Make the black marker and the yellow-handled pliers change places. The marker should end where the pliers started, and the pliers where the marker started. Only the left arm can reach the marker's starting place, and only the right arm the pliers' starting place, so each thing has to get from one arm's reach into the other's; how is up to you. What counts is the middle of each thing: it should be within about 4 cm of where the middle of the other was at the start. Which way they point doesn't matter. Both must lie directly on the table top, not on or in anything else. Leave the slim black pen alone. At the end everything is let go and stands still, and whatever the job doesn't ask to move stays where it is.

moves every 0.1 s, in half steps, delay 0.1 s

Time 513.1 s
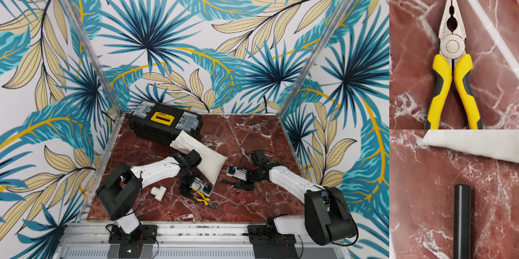C550 R555710333448585509522503597046 L509708316544586474450499413074

R484536512503506495500 L523550490
R490532504502506496500 L516542491500498500500
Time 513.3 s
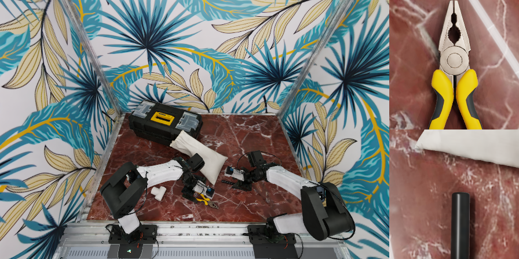C550 R553712334448585509522503597046 L511712315544586475451499413074

R494528500500504494500 L512538489
R499522498500504494500 L506532489497498503500
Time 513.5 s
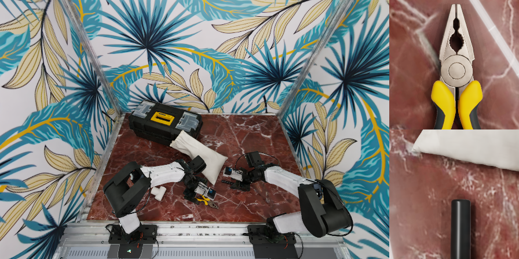C550 R552714334448585509523503597046 L513714314545586475451500413074

R500518500500504494500 L501530489
R502514499500504494500 L495524491
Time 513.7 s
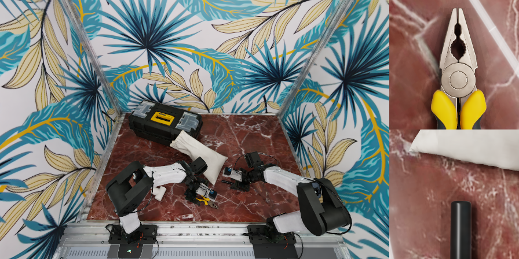C550 R552714334448585509523503597046 L514715314545586474451499413074

R503514497500502494500 L493520492
R503514497 L492516494
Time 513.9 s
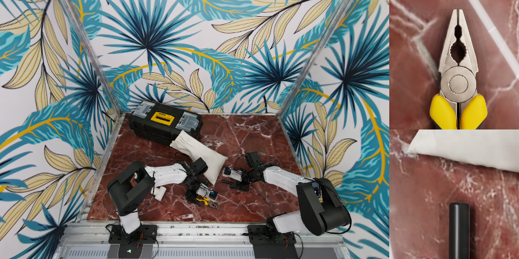C550 R552714334449585509523503597046 L514716313545586474452499412074

R503512497 L492516494
R503510497 L491516492
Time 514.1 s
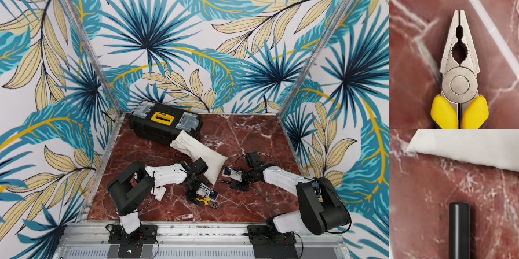C550 R552715334449585510523502597046 L514716314545586475452499412074

R505510496 L491516492
R505510493 L492514494
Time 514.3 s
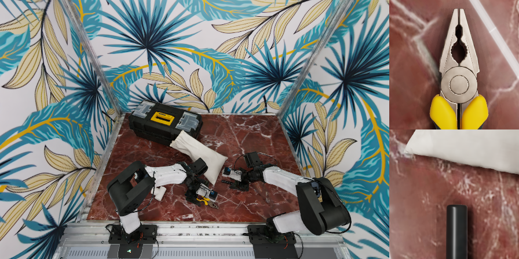C550 R552715335449585511523501597046 L513717313544586474452498412074

R506510492 L496508498
R506508492 L497504500
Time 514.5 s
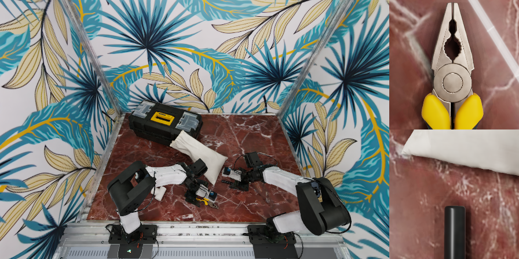C550 R552715335449585511523501597046 L513717313544586474452498412074

R505508490 L496504498
R505508490 L496504498
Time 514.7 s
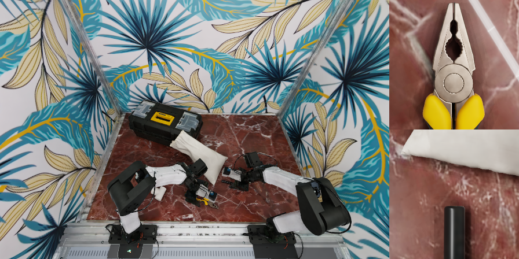C550 R551715335449585511523501597046 L513717313544586474452499412074

R505510490 L496504498
R505508490 L496502498
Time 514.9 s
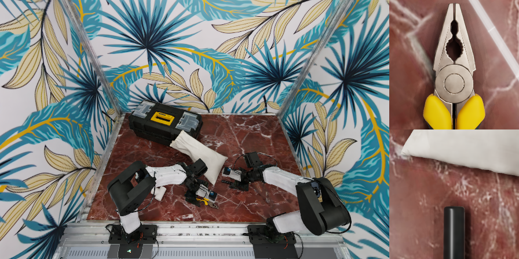C550 R551715335449585511524501597046 L513717313545586474452499412074

R505508490 L496502498
R505508490 L496504498
R505508490 L496502498
R505508490 L496502498
R506508489 L496502498
R505508490497500497460 L496502498500502503460
R506510489497500497460 L496502498500502503460
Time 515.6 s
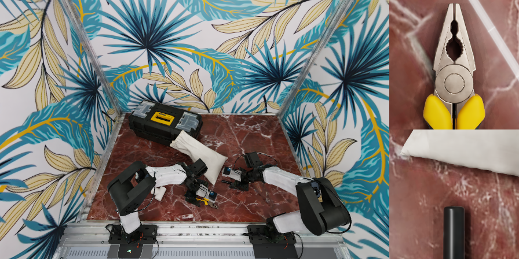C550 R551715335449585511523501597025 L514717313545586475452499412056

R506508492497500497475 L496502498500500503460
R508508491496500495488 L497502500500500503460
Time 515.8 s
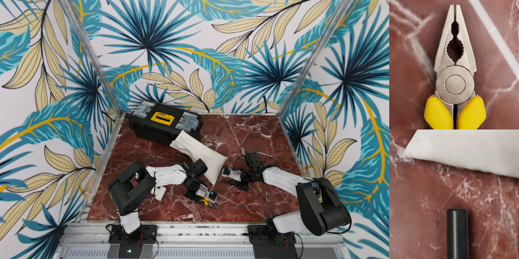C550 R551715335449585512523501597012 L513717313545586474452499412043

R509508492496500495488 L496502498500500503460
R509508492496502495488 L497502500500500503460
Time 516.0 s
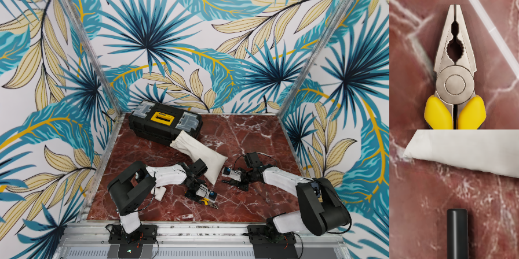C550 R551715335449585512524501597012 L513717313545586474452499412043

R516484473488498492490 L482478489494502508490
R524460455478496490490 L466452479489502515490
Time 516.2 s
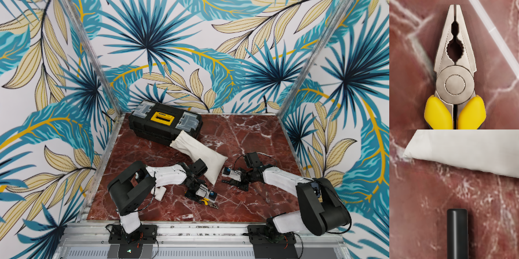C550 R551715335449585511524501597012 L513717313545586474452499412043

R539422471485494492490 L451418484491504511490
R547388499496494498490 L449384494496504501490
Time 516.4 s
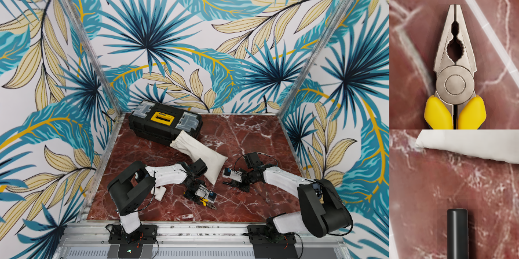C550 R554712330452588504523508597012 L508716310537588470451490413043

R549386531510498505490 L464372516507502486490
R546402537514500507490 L484374533516500475490
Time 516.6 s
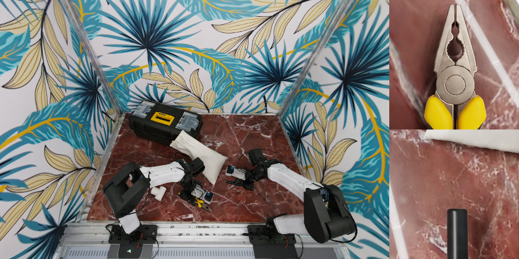C550 R558703335453588508526505597012 L503709310535588469452488413043

R526440514508496506490 L501408526514500477490
R507460502504492507490 L510436515510502481490
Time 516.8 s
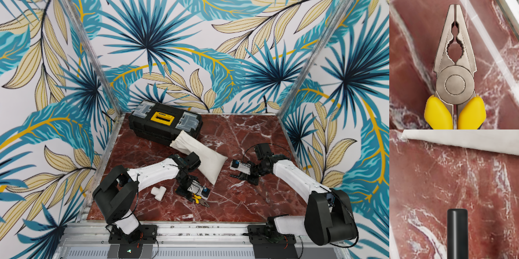C550 R562700337454588510528503596012 L501704312537588472453492412043

R494466500505492509490 L518452511508502482490
R491466505508494509490 L523454514508502482490
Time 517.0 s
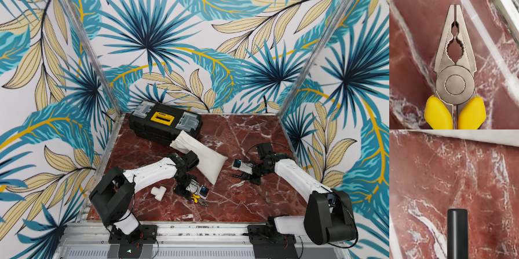C550 R563700335454589508526505596012 L500703311536588471452490413043

R491466511509494511490 L526454517510502481490
R489464512509494511490 L527454519510502481490
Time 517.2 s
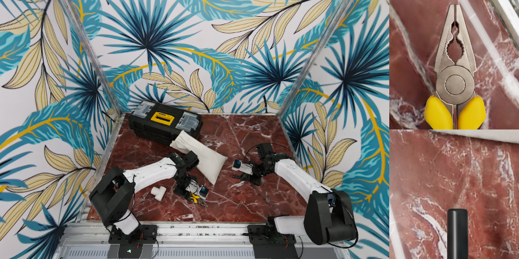C550 R562700335454588508526505597012 L500703311536588471452491413043

R491468511508496509490 L525458516510500481490
R495480507505498506490 L519468510505500485490
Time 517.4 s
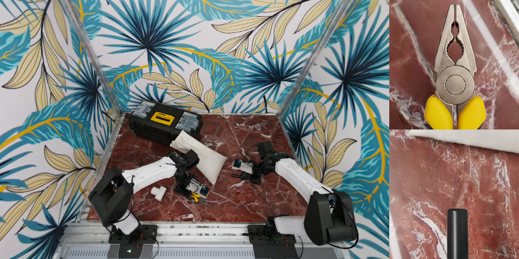C550 R562697337452587510524503597012 L501700313539588474452495413043

R498492501 L513484502501500489490
L511494501499500493490
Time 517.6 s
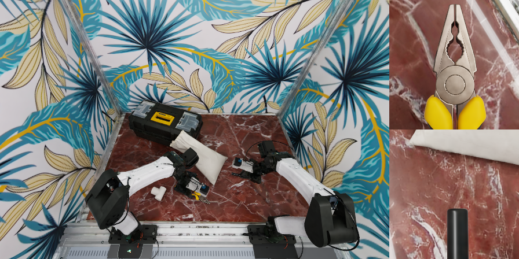C550 R561696337450586510523502597012 L502698313542587474452497413043

L506500500
L504500502
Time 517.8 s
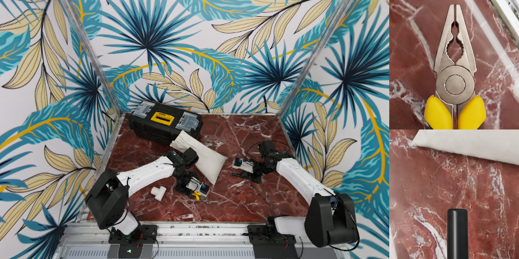C550 R561696336450586510523503597012 L503698313543587474451498413043

L503502500
hold
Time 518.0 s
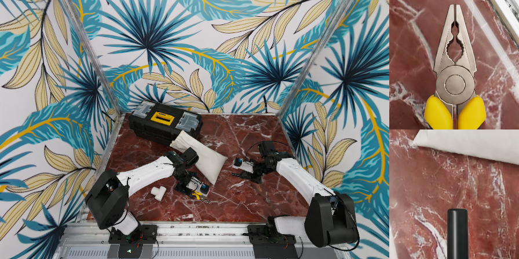C550 R561696336450586510523503597012 L503697313543586474451498413043

hold
hold
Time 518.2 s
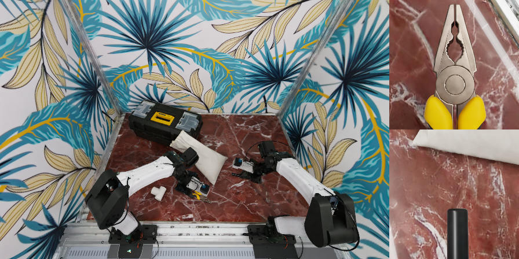C550 R561696336450586510523503597012 L503697314544586474451498413043

L499504498
L497504497
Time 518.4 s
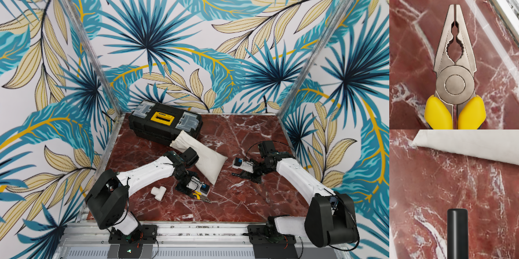C550 R561696337450586510523503597012 L503697314544586474451499413043

R515498526502512499490 L471502507495484504490
R529492554504524499490 L444498518492468507490
R554490591503542500490 L407488534492446507490
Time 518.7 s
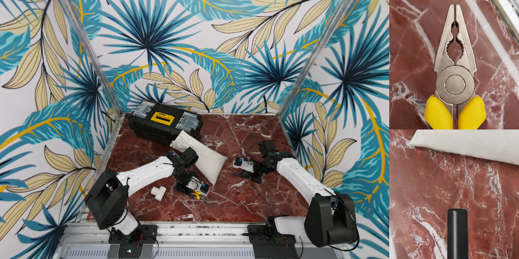C550 R563695339450586513527502596012 L501698315545586476456498410043

R566494615503552500490 L385476542494432505490
R582498633502562499490 L372468546495424504490
